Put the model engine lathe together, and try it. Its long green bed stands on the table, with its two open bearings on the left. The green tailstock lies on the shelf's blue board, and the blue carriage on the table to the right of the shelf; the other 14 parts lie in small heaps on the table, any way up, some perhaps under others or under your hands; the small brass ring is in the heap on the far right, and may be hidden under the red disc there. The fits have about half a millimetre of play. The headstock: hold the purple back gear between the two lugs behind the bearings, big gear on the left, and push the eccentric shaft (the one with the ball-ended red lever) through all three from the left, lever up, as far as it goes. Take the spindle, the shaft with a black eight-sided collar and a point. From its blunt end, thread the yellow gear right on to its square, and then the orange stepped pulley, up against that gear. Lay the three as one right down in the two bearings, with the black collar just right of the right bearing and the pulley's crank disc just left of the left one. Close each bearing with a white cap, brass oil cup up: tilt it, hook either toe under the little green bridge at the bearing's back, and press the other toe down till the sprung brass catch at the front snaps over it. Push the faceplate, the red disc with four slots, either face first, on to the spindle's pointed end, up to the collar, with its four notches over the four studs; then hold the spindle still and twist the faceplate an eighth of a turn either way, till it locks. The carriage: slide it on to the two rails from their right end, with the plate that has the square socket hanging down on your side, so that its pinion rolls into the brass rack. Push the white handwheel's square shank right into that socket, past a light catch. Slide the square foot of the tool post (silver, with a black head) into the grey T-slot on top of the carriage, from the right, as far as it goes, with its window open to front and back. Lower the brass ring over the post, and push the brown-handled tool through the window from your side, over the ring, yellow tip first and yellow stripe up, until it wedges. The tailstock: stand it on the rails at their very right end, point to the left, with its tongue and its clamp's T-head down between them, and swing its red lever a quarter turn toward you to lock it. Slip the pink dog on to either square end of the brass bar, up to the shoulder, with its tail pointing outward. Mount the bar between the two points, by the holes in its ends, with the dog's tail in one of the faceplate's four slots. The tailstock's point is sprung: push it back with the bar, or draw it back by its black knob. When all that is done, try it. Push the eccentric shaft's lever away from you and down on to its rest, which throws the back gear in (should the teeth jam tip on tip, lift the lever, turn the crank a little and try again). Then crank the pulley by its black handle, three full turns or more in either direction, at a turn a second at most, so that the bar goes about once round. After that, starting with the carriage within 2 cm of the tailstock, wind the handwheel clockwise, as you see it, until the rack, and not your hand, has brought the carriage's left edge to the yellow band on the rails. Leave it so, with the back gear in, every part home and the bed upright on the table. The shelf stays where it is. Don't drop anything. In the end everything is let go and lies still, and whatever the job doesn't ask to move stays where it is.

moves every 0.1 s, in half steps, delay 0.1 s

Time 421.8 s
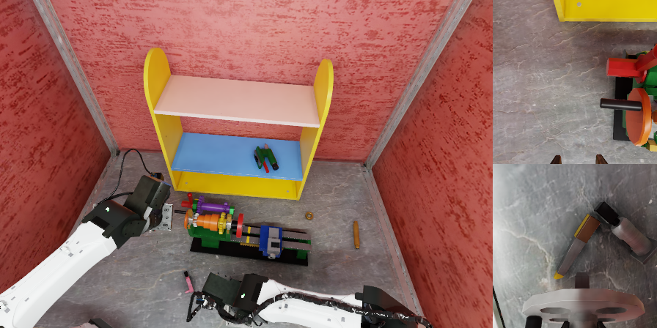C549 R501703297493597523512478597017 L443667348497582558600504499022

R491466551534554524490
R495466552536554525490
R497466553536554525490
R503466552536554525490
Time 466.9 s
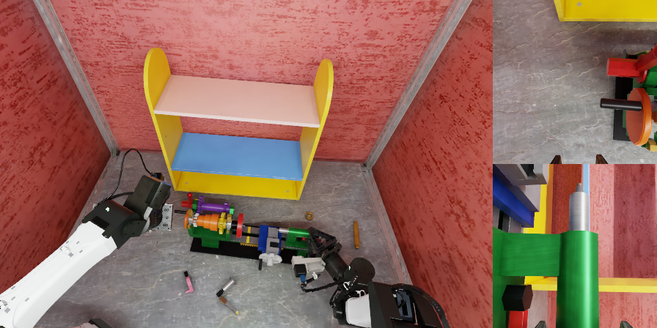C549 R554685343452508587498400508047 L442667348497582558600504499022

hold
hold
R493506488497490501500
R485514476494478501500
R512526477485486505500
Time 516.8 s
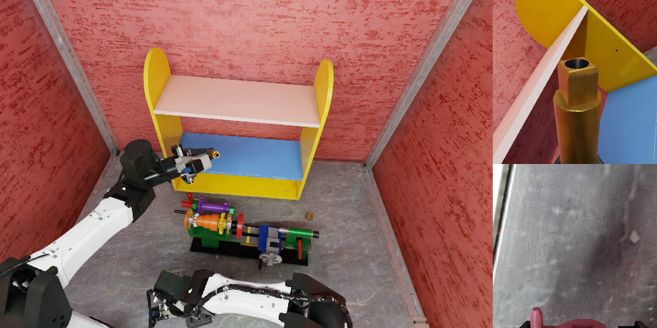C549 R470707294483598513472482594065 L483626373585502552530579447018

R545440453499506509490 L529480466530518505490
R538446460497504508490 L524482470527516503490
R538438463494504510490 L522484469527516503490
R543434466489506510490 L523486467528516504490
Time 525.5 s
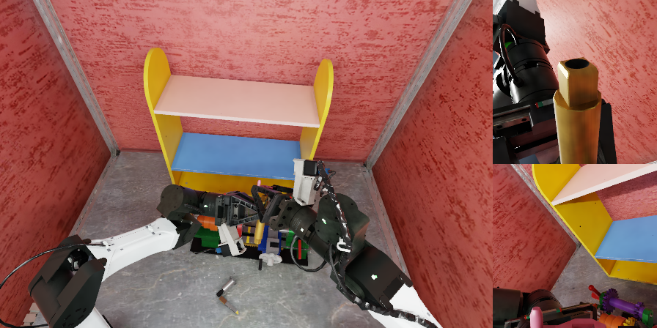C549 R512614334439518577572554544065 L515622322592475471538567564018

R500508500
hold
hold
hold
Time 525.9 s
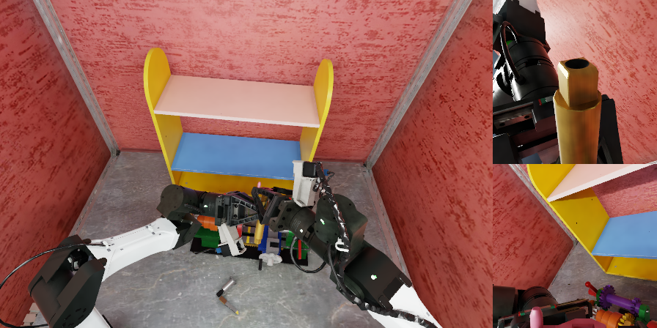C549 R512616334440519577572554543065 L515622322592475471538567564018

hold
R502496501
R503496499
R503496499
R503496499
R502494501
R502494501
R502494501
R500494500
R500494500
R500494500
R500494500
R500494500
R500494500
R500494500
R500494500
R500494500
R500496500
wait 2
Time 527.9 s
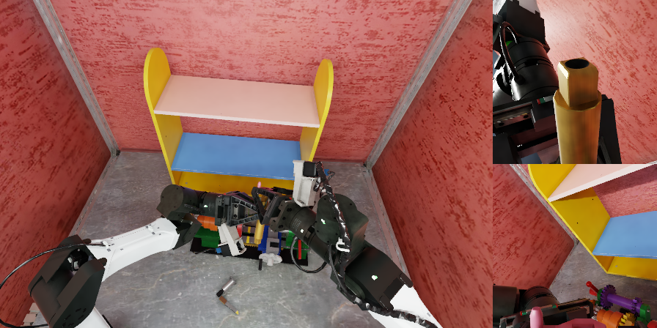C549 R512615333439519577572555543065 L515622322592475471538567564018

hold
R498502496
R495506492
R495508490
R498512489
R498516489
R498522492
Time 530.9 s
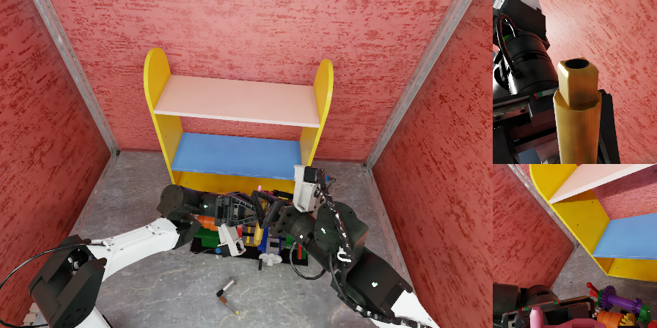C549 R512616332440517578572555543065 L515622321592476470539567563018

R503500507
R501498506
R502496504
R503488507 L498498496
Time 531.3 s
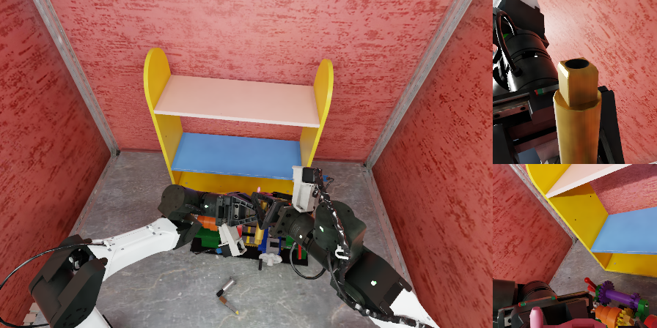C549 R512618332440521577572555542065 L516622322592475471538568563018

R506480509505504503490 L497500491
R505478508505504503490 L497500491
R503480507505504503490 L497500491
R503480507505504503490 L498500492
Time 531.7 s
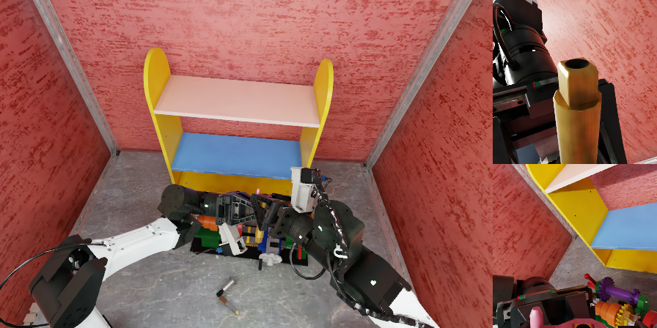C549 R511619332439522576573555542065 L515622323593474473537568563018

R504480505505504503490 L498500492
R505480503505502503490 L498502492
R505482503505502503490 L498502492
R505482503507502504490 L498502492
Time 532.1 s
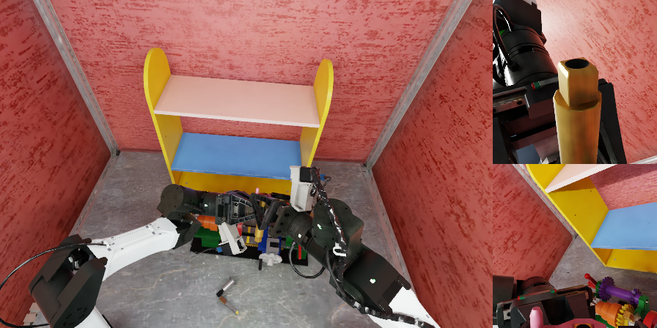C549 R511618332439522576572555542065 L515622323593474473538567564018

R505484503507504504490 L500504493
R499492497505500503490 L500504493
R495498492503498502490 L500502493
R494500491 L500502493
R494500494 L500502493
R498502496 L500504493
R500502500 L499504494
R502504501 L499504494
R502504501 L500502496
R501504498 L500502496
R501504498
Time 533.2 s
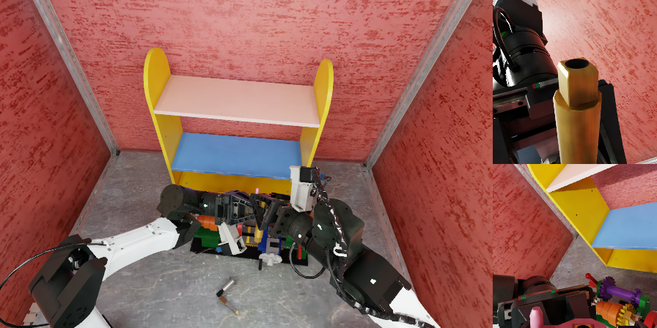C549 R511618331439522576572555542065 L515622322592475471538567564018

R503506499
R500510496 L501498503
R500510493 L501496506
R497512491 L501498510497496498490
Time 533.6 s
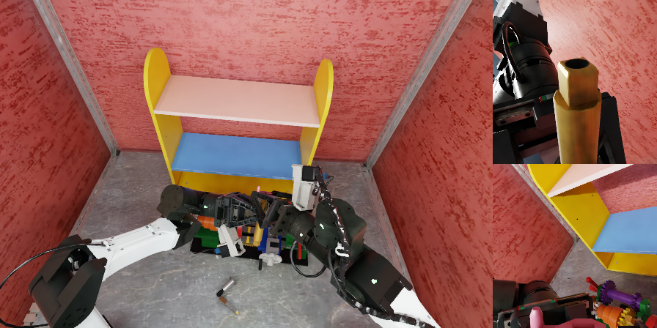C549 R512617332439520577572555543065 L515622320592476468540566564018

R496510488 L500500514495494497490
R493510488 L500500514494494498490
R495510490 L502502516494494498490
R495512492 L503504514493496500490
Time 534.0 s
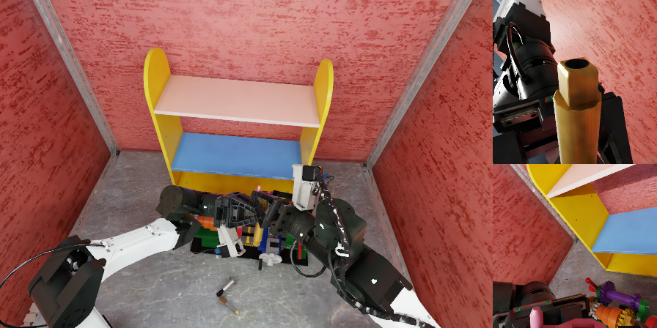C549 R512617332440520577572555542065 L515622320592475468540565565018

R495512492 L501504513494496501490
R495512492 L502504511496496500490
R494514491 L503504509
R494514491 L503504507
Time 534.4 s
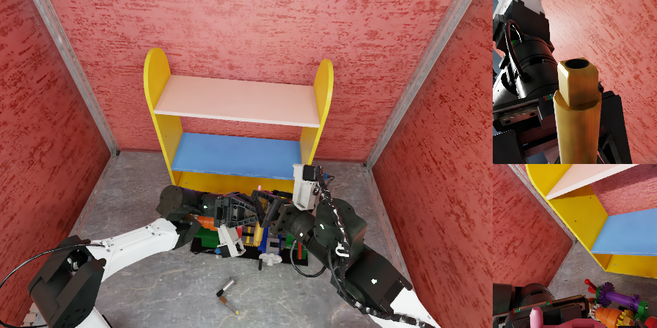C549 R512617332440520578572555542065 L515622320592475469540566564018

R494514491499494497490 L503504507
R494516491499494497490 L501504506
R495516492 L502504504
R495516492498496496490 L502504504
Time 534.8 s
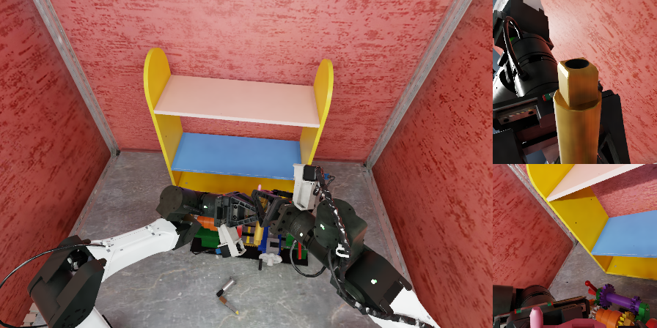C549 R512617333440518578572555542065 L515622321592475470539566564018

R495514492498496496490 L502502504
R494512494497496498490
R494512494497496498490
R494512494497496498490
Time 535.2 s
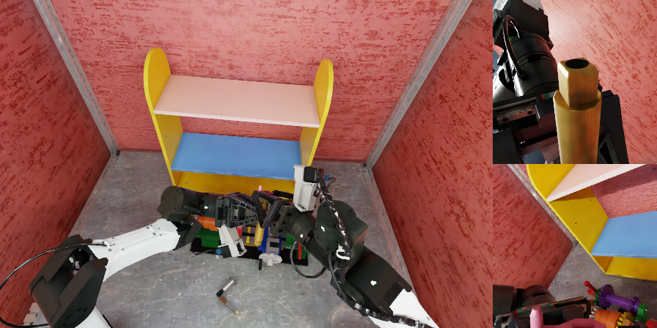C549 R513617332440518578572554543065 L515622321592475470539566564018

R494512494497496498490
R494510494497496498490
R494510494497496498490 L501498503
R494510494497496498490 L501496503
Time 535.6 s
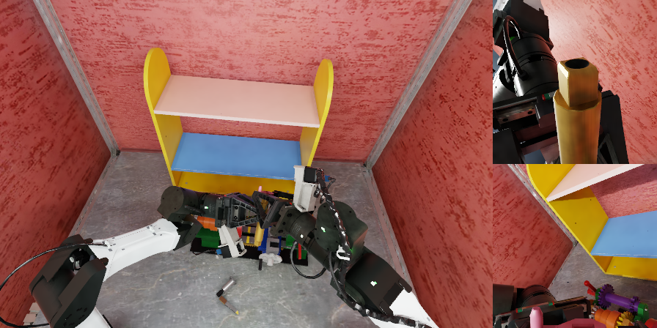C549 R512617332440518578572554543065 L515623321592475469539567563018

R494508494497496498490 L501496503
R494508494497496498490 L501496503
R494508494 L501496503
R494508494 L501496503
R495508497 L501496503
R495508497 L501496503
R495508497 L501496503
R495508497 L501496503
R495508497 L501496503
R495508497 L501496503
R495508497 L498496503
R495508497 L499496502
R495506497 L499496502
R495508497 L499496502
R495506497 L499496502
R495508492498500499490 L499496502
R497508491 L499496502
R499506494498502499490 L498496503
R506496509501506503490
R507492512501508503490
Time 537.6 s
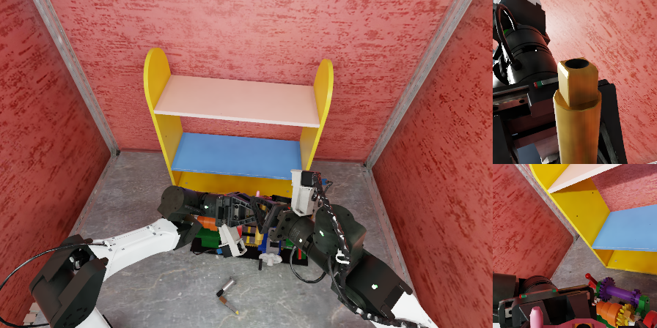C549 R512619330439520577572554543065 L515622321592474471539567564018

R508492510501508503490
R507492512501508503490
R507492512501508503490
R507492512501508503490
R508492510501508503490
R508492510501506503490
R508492510501506503490
R506492509502506504490
R506492509502506504490
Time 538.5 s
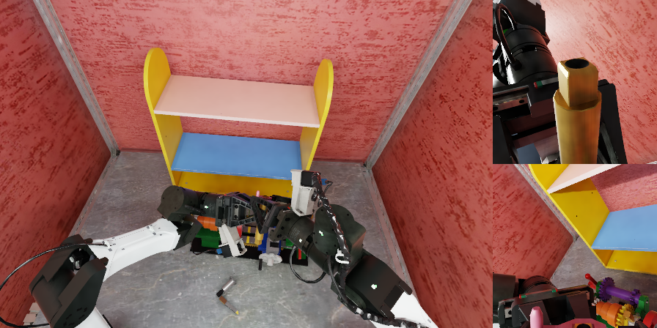C549 R512619330439520577572554543065 L515622322592475471539567563018

R506492509503506502490 L500500496
R507492507 L500498496
R506492506 L500498496
R506490506 L499498494
R506492506 L500498496
R504492505 L500498496
R504492505 L500498496
R504492505 L500498496
R504492505 L500498496
R505492503 L499498494
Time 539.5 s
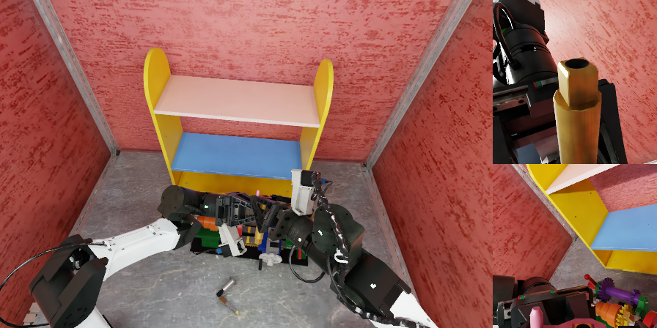C549 R512619331440520577573554542065 L515622322592474471538567563018

R505494503 L499500494
R503496502 L499500494
R503494502 L499500494
R503496502 L499500494
R503496502 L499502494
R503496502 L499502494
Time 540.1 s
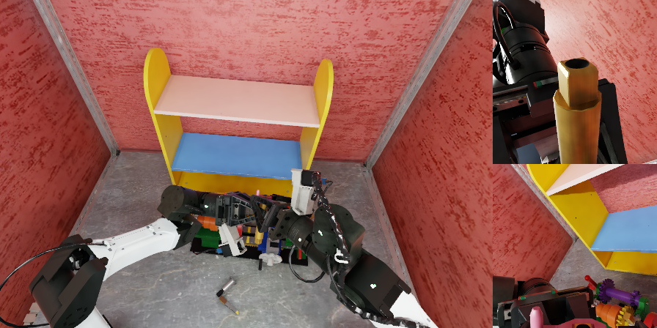C549 R512618331440520577572554542065 L515622322592474471539567564018

R503496502 L500502496
R503498502 L500502496
R503498502 L500502496
L499502497
L499502497
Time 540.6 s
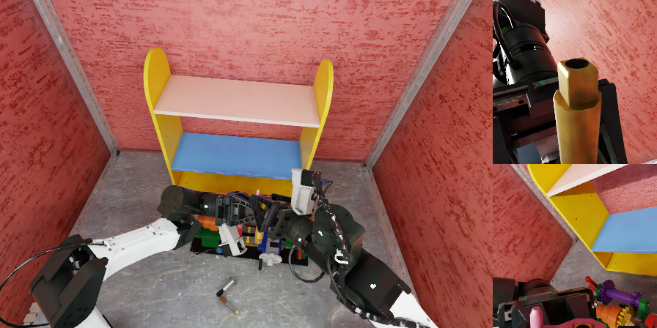C549 R511618331440519578572554542065 L515622322592474471539567564018

R500498500498498499490 L499502497
R497500501499496497490 L500504496
R495502497 L499502497
R493506493
R494506494
R494506494 L499502497
R498506496 L500502496
R498506496 L499502497
R498506496
R498506496
R498506496
R498504496
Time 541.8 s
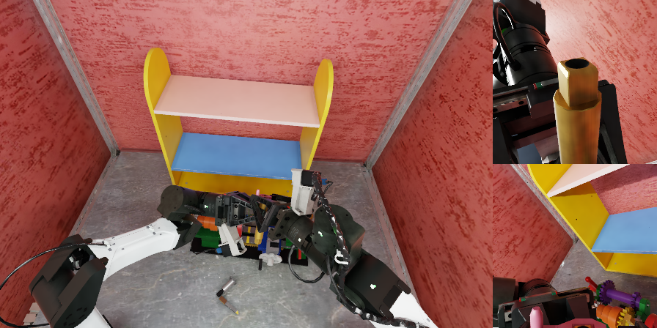C549 R511618331440519578573554543065 L515622322592474470539566564018

R497504498
R497504498
R497504498
R497504498
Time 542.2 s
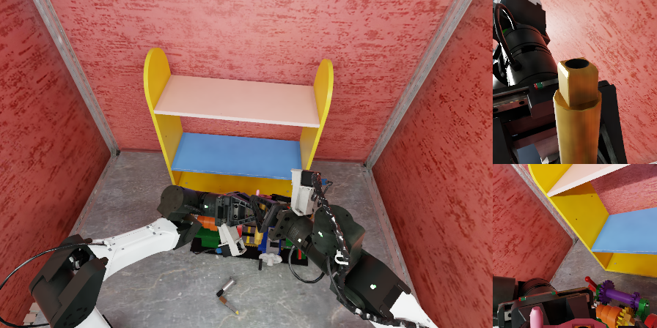C549 R511618331440519578573554543065 L515622321592475470539566564018

R498504499
R498504499
R498504499
R498504499
R500502500
R502500504500502500490
R502500504500502500529
R501500503500502500529
R501500503500500500525
R501496503 L502504504
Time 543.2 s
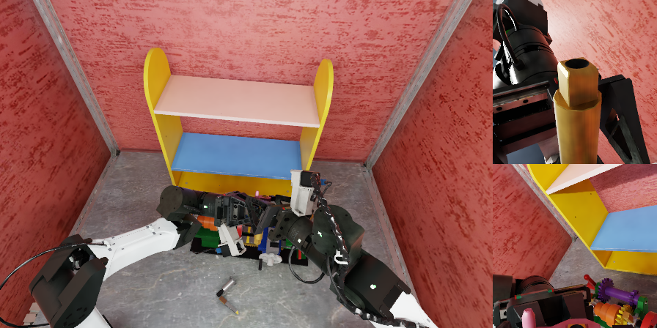C549 R511619330440521577573553542093 L515622321592474470540565565018

R501492503 L502504504
R501492503 L502504504
R501492503 L502504504
R501492503 L502504504
R501492503 L502504504
R499492502 L502504504
R497492501 L502502504
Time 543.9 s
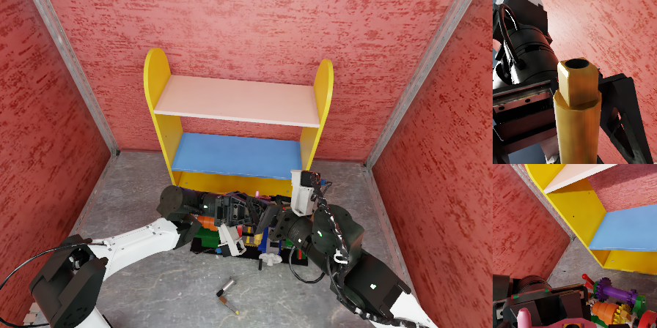C549 R512619331441521578574553542093 L515622321592475470539566564018

R497492501
R497494501
R498496499
hold
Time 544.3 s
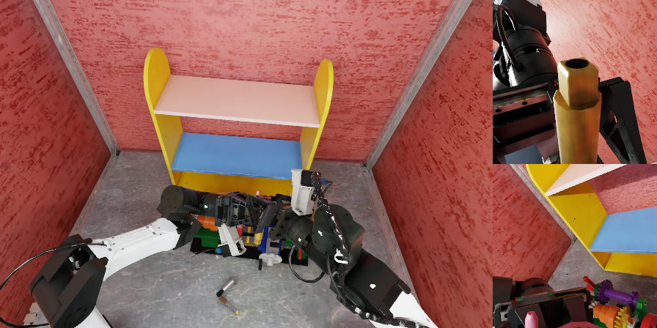C549 R512619331440520578573553542093 L515622321592475470539566564018

hold
hold
R508512488495500497500 L508508522489486502490
R514524478491500492500 L515516543480474506490
R512526448487484494500 L513522546470464509490
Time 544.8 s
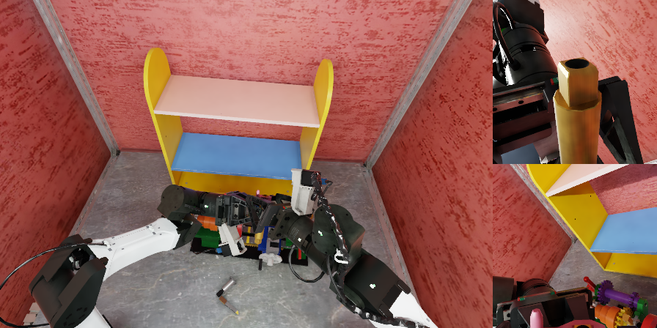C549 R512619331440520578573553542093 L516623324593475475536569563018

R508524422482470495500 L507528540467458510490
R502520430485472497500 L502524523476468508490
R527524465480488501500 L504520517478470508490
R554530501475504503500 L503520518478470508490
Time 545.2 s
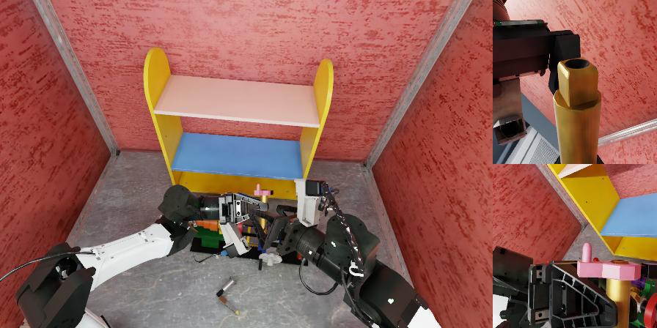C549 R513619322432522570568555548093 L517625329597477496521579558018

R569532518472514503500 L500524514478472508490
R561542523465512506500 L499524513478470508490
R548548526460510510500 L497524512478466508490
R534542522463506510500 L496520509482470505490
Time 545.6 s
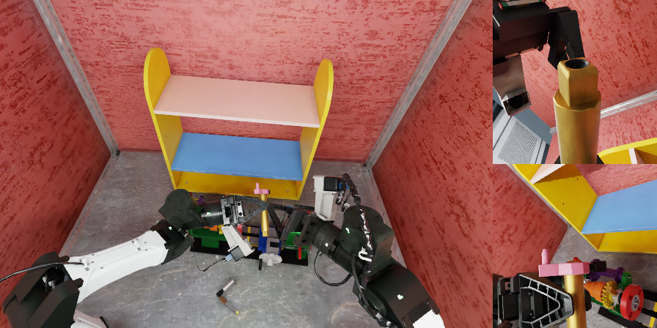C549 R526624329440530574571562532093 L517629332597482514508586550018

R528550523459504512500 L496522509481470507490
R534550522457506515500 L494522513481466507490
R529536514464506515500 L494520510484472506490
R531538511462506518460 L493520507482470505490
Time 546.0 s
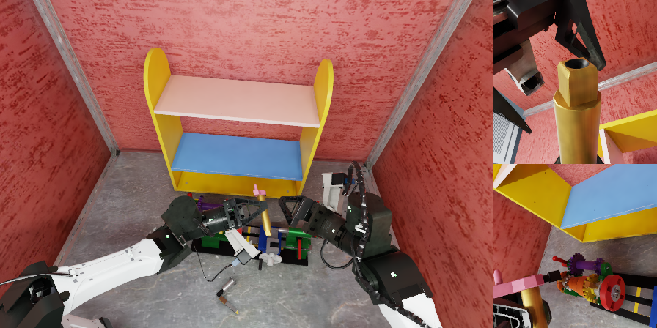C549 R533633336444541572570570514093 L517633334594490532496591541018

R535540508461506520460 L492520512481468504490
R530532505466504519470 L494516506483474501490
R534542503463506521490 L493516507480470501490
R533546500460504525495 L492518509477466499490
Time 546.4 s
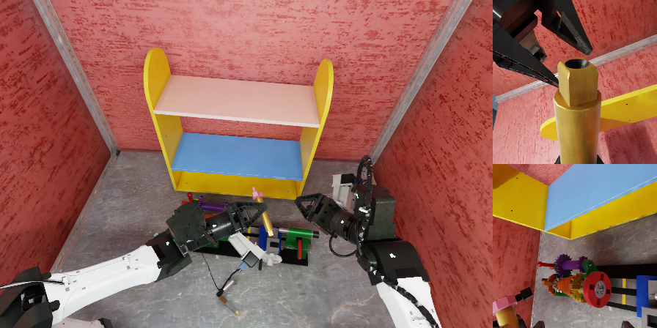C549 R539640340445548568565576499045 L517637336588498547485594531018

R525538495467504522500 L494508506482474498490
R526548493460504525500 L496508507480472494490
R523556486457504530500 L497504512478466493490
R530568483450506537500 L504506512477460492490
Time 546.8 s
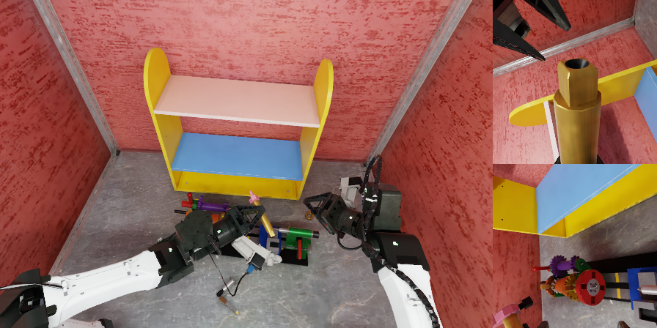C549 R546645342443551565556581486044 L516644338578509562475595517018

R530576479445506541500 L509508515474458493490
R518574469448502545500 L513514520472454492490
R511568464449500546500 L514528523471452493490
R509568463453500548500 L513538520471452493490
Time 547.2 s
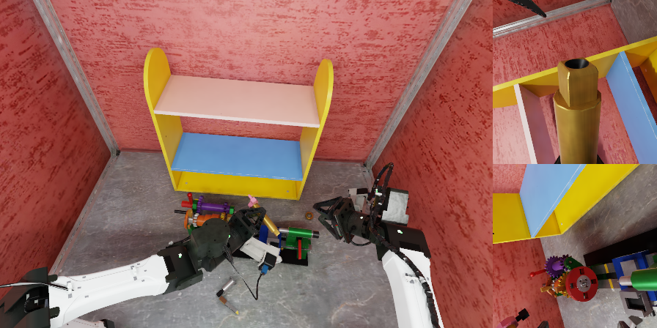C549 R554656343439554558541584465044 L517648340562520576471596499018

R510566466454500549500 L511542519471450493490
R512570467458502551500 L508542517474450493490
R514568471464502553500 L505544515475450491490
R513566475469502556500 L501550513475448491490
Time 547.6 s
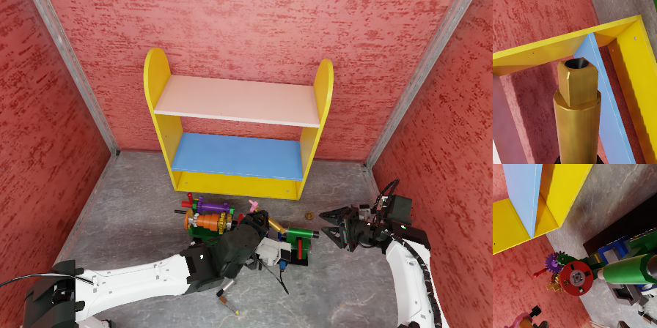C549 R560668341431551551522582448044 L518656342542531585471593480018

R515564481472502558500 L497556512474448493490
R510566485470504557500 L494558510475450494490
R505566484468506553500 L487562509475452494490
R496544483476504541500 L488550504483462494490
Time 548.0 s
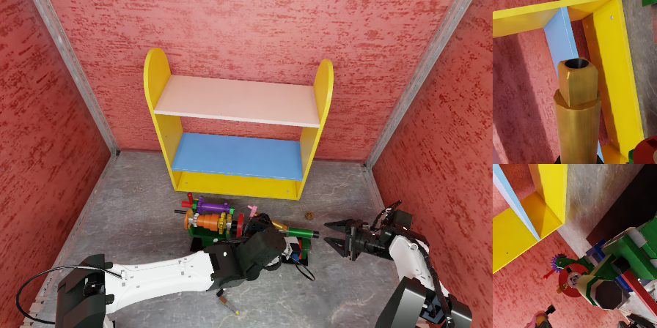C549 R565681341423542548501576435044 L518663345520541589477590463018

R491516485484502528500 L484556506482462495490
R487492487491500521500 L480562509479458496490
R486486489494498517500 L500548522485464490490
R485488486494498517500 L509536530491472487490
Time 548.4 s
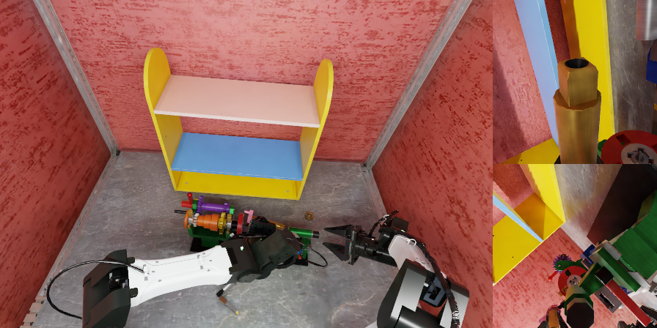C549 R565685341421539547496574433044 L517670346505549587486587452018

R487488487492500516500 L514524530497482486490
R487488487491500518500 L510512528500486488490
R489490488490500515500 L504514519500490493490
R490494489490500512500 L501520510499494497490
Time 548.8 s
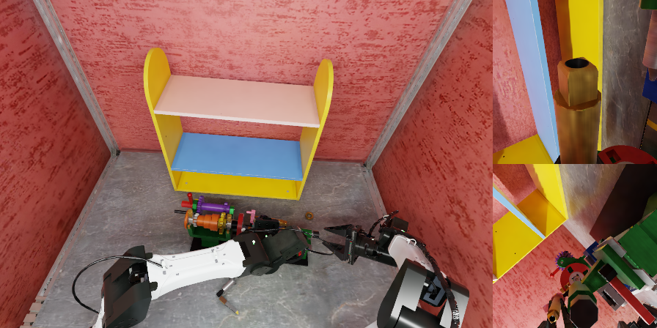C549 R565684340420536547494574433044 L518672349502550586493586450018

R494496491492500509500 L498528506
R497496493495500504500 L497532505
L497538505498496503490
L495542504498496503490
